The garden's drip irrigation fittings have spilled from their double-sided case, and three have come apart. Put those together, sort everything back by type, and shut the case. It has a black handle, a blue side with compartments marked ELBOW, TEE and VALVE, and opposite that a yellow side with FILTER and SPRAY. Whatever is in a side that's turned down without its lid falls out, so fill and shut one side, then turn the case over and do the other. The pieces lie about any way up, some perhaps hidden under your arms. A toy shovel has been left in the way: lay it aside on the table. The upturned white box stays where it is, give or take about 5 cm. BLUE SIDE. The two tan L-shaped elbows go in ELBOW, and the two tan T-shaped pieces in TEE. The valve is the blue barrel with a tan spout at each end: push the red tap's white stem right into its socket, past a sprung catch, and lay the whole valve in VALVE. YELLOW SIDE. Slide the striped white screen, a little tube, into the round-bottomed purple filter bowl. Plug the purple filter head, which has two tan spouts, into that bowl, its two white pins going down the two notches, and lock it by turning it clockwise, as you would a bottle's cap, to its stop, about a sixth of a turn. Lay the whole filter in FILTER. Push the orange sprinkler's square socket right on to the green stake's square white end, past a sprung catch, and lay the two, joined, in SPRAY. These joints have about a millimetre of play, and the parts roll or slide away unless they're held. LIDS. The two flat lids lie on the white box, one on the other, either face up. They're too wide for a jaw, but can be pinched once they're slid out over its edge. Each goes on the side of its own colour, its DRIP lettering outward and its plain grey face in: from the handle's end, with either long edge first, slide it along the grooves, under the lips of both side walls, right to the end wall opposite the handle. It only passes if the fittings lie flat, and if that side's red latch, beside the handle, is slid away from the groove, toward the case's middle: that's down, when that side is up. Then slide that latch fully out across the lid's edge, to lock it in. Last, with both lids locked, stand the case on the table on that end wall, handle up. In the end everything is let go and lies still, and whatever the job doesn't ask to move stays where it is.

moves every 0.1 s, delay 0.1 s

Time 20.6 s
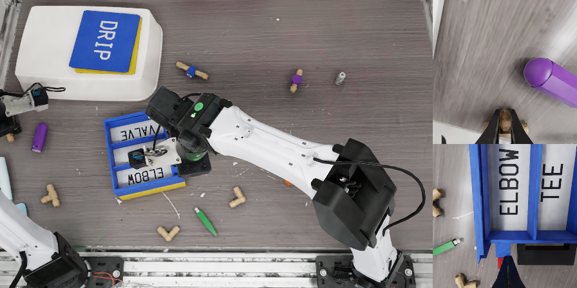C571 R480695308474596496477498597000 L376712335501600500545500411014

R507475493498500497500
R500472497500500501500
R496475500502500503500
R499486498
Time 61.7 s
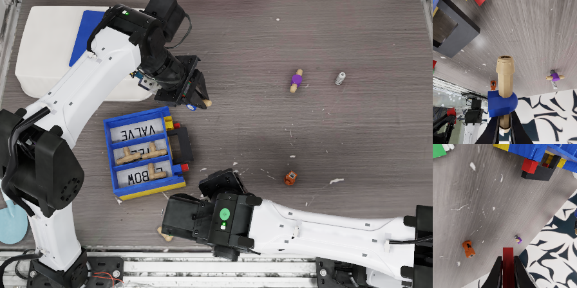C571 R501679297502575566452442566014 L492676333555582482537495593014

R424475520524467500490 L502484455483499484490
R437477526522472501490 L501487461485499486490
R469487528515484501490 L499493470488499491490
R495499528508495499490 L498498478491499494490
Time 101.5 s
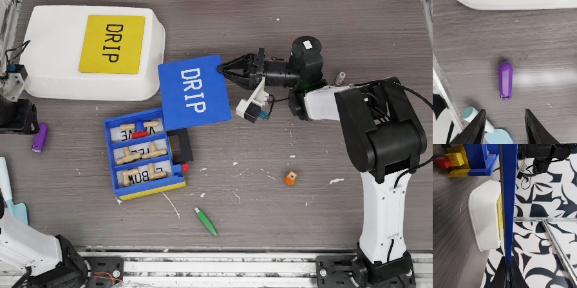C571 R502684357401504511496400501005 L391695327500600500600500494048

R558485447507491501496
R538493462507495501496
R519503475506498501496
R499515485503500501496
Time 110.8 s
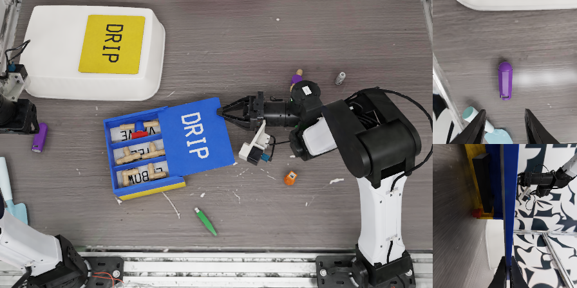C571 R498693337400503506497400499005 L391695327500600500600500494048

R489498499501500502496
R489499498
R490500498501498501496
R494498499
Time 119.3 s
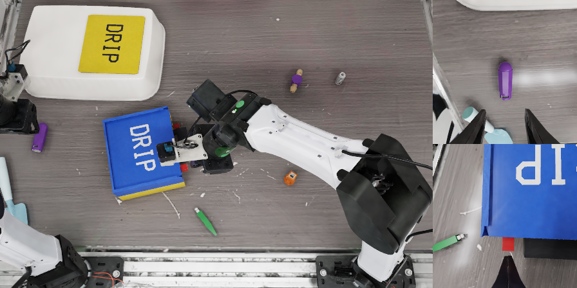C571 R486697307453587485475503597000 L391695327500600500600500494048

R495483503504502505500
R495484505504502505500
R495484505504502505500
R495483505504502505500
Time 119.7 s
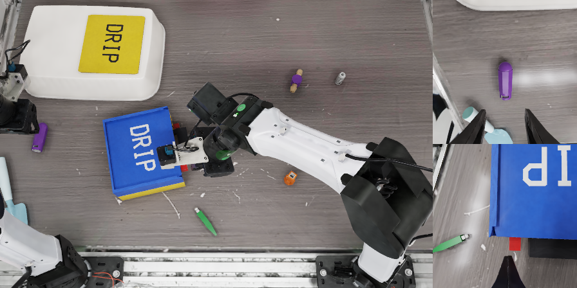C571 R486697306453587485475503597000 L391695327500600500600500494048

R494483505504501505500
R495484505504501505500
R496489504503501504500
R497495502
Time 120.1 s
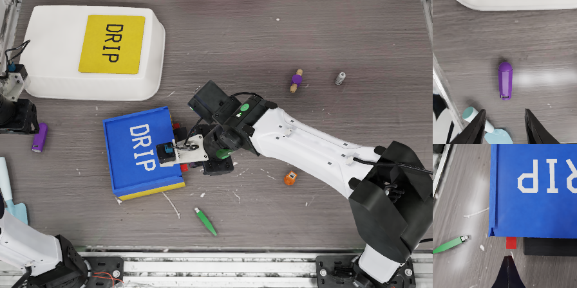C571 R485693307450585488476499597000 L391695327500600500600500494048

hold
R500502500
R501502499
R501502499
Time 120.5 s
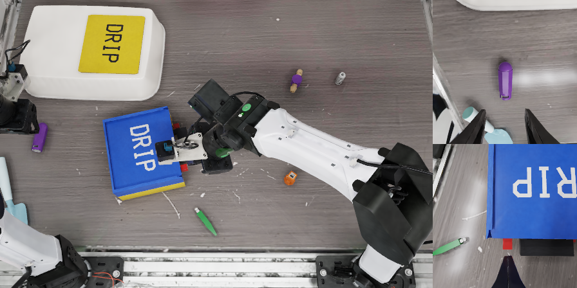C571 R484692307448585489477498597000 L391695327500600500600500494048

R501502499
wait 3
R500501501500500499526
R501501501500501499526
R497503502501501498519
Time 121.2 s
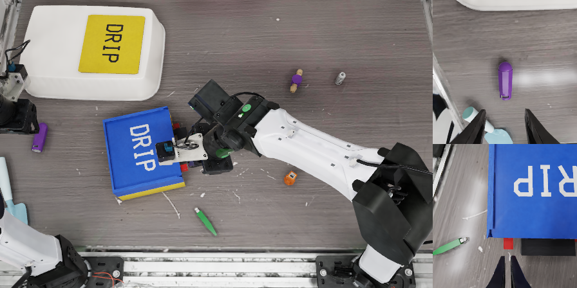C571 R485693307448585489477498597017 L391695327500600500600500494048

R493504502502502497500
R489509501501501498500
R486513501
R488514503
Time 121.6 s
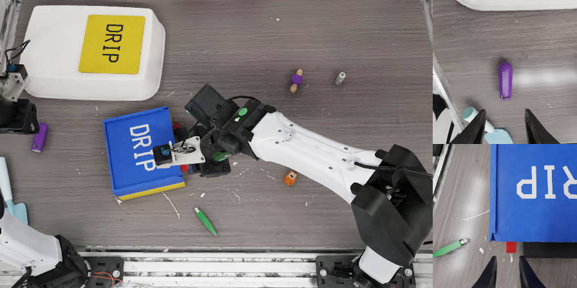C571 R483693306450586490477497597026 L391695327500600500600500494048

R492514502499500499500
R495509503
R497508503
R497507503
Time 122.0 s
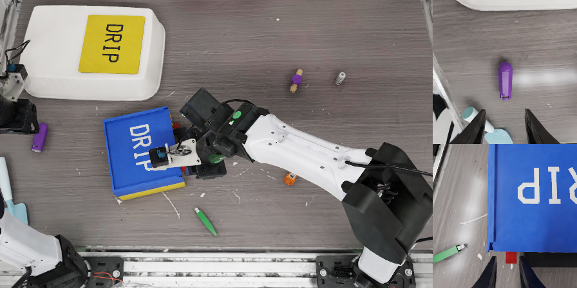C571 R482696306450586490477497597026 L391695327500600500600500494048

R497507503
R497507503
R497507503
R497505503
R497501502
R498497502
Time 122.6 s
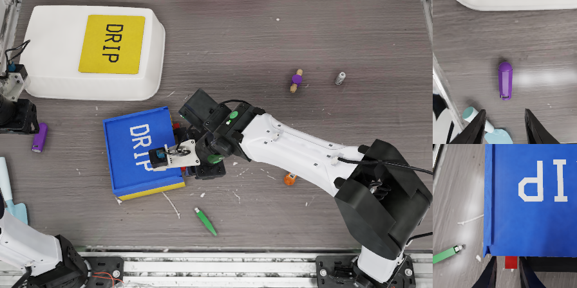C571 R482698306451587489477499597026 L391695327500600500600500494048

R499497501
hold
hold
hold
R500499500500500500474
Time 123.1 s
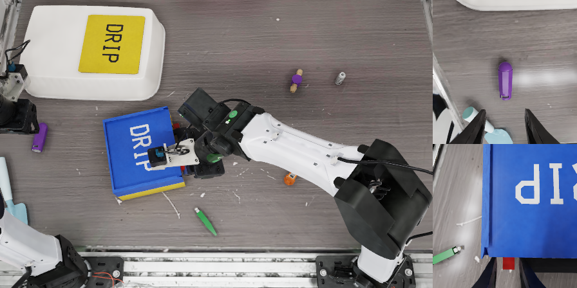C571 R481698307451586490477498597026 L391695327500600500600500494048

R500499500500500500474
R500499500500500500490
R500499500500500500490
R500499500500500500490
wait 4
R501498499
R502496498
R502493498
R502491499
R501489499
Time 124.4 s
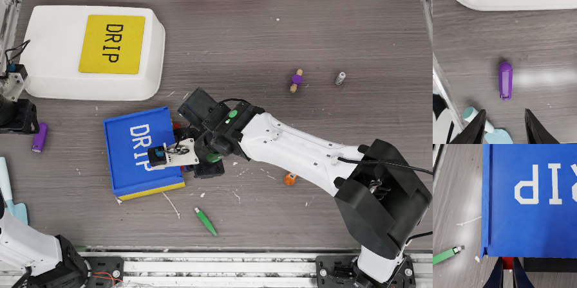C571 R481697307451586490477499597011 L391695327500600500600500494048

R501488499
R501490499
R500491500
R500492500
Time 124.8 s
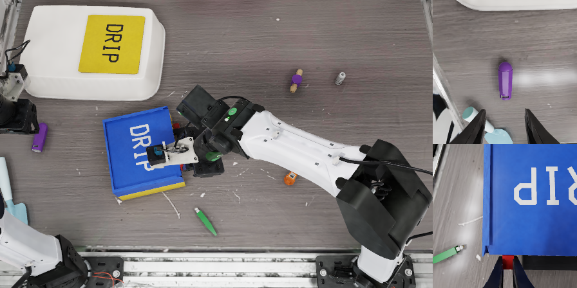C571 R481696307451587489477499597011 L391695328500600500600500494048

R500493500
R500494500
R500494500
R500494500
R500495499
R500495499
R500495499
R500496500
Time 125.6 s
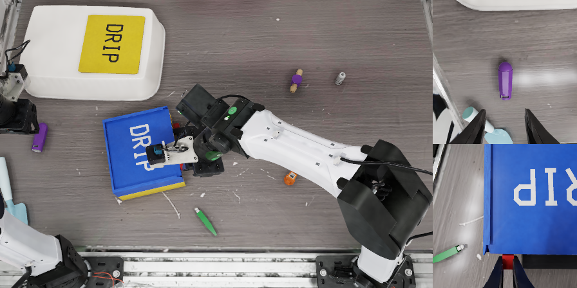C571 R481695307452587489477499597011 L391695328500600500600500494048

R500496500
R500496500
R500496500
R500497500
R499497500
R498498501
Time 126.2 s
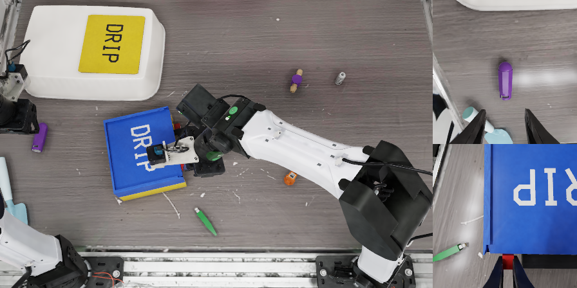C571 R482695306452587489477500597011 L391695328500600500600500494048

R498498501
R498498501
R498498501
R498498501
R498498501
R498499501
R497499501
R497499501
R497499501
R497499501
R499499500500500501516
R500500499500499500516
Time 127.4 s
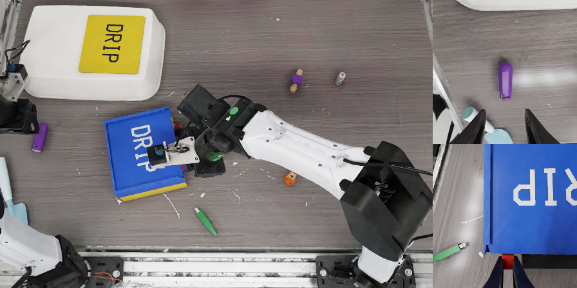C571 R482694306452587489477499597012 L391695328500600500600500494048

R504494497499498500513
R513496492495497496500
R513484497494494505500
R509468502494492514500
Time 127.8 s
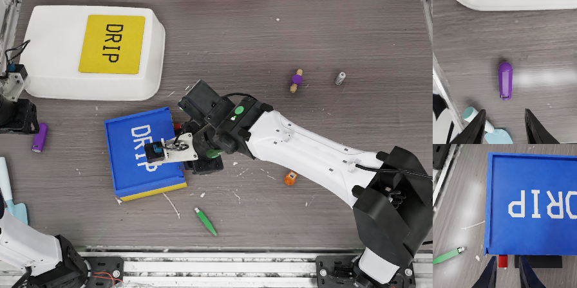C571 R479688307445583491475493596026 L391695328500600500600500494048

R513478528494492530500
R516496547494492543500
R517538545489496534500
R513566533485499523500
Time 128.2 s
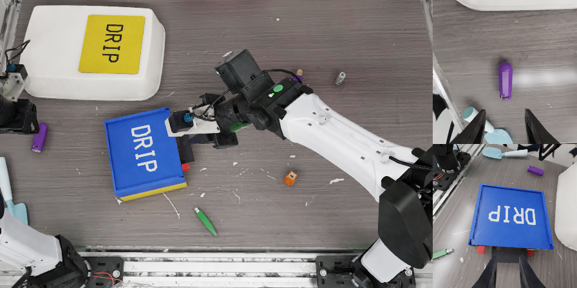C571 R484677320420559491476483596026 L391695328500600500600500494048

R501571508483499507500
R498567490483499496500
R500546488486500493500
R502536489487500493500
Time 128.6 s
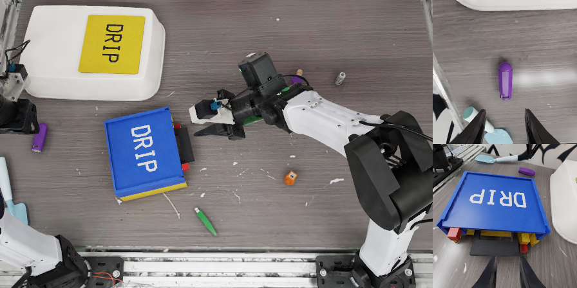C571 R486690327413547487478486596026 L391695328500600500600500494048

R504534488487501492500
R505536488486501492500
R506536488486501491500
R506537488486501491500
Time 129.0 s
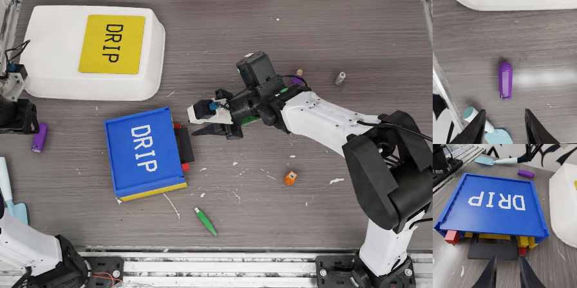C571 R485690327412546487478485596026 L391695328500600500600500494048

R506534488487501491500
R506525490490501493500
R505514493494500495500
R503505498498500498500
